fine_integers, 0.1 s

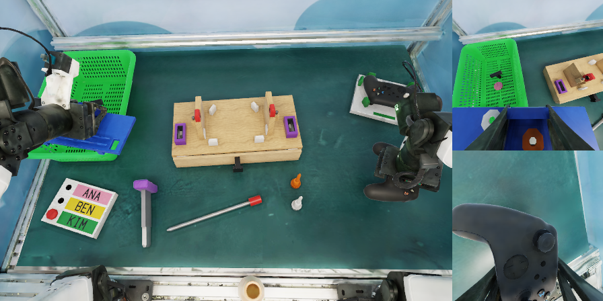R 254 -366 89, 6 -29 -96, -40 -88 24, 71. L 343 317 246, 73 -14 -67, -19 -98 0, 52. Camera 2 6 708, 47 5 -88, 2 -100 -5
25358,-36624,8874,28029,-5737,1712,7113,34327,31741,24609,27907,-2610,12361,5201

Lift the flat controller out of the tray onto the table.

26523,-40006,7802,26773,-7902,2277,5996,34328,31719,24624,27887,-2616,12379,4578
